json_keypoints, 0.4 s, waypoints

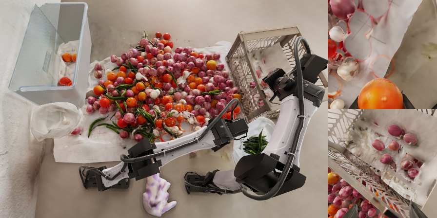R 400 -448 258, 56 -30 -77, -67 -71 -22, 57. L 194 -227 102, 12 -17 -98, -82 -58 0, 40. Camera 53 -13 837, 34 0 -94, 4 -100 1
{"right": {"points": [332.4, -411.2, 350.6, 426.0, -420.3, 266.6, 373.9, -474.8, 250.0]}, "left": {"points": [179.3, -205.7, 219.3, 169.7, -243.9, 102.0, 218.9, -209.2, 102.1]}}

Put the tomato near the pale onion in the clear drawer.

{"right": {"points": [332.5, -411.3, 350.9, 425.9, -420.6, 266.9, 374.2, -474.7, 250.3]}, "left": {"points": [236.1, -87.5, 285.6, 230.4, -118.3, 166.3, 269.2, -77.2, 167.2]}}
